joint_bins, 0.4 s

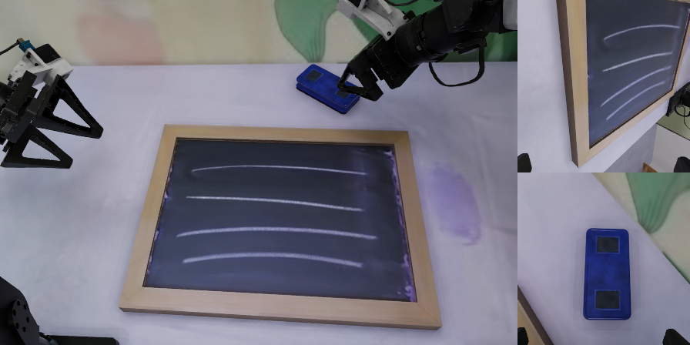R joints 18 105 73 -23 -19 -28, 424 -112 103, 42 48 -77, 78 -62 4, 93. L joints 19 93 67 -84 41 28, 238 273 136, -2 -71 -71, -3 -71 71, 93. Camera -72 14 534, 57 5 -82, 4 -100 -3

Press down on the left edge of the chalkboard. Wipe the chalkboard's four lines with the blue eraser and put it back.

128 125 128 123 128 127 255 128 128 128 128 128 128 255
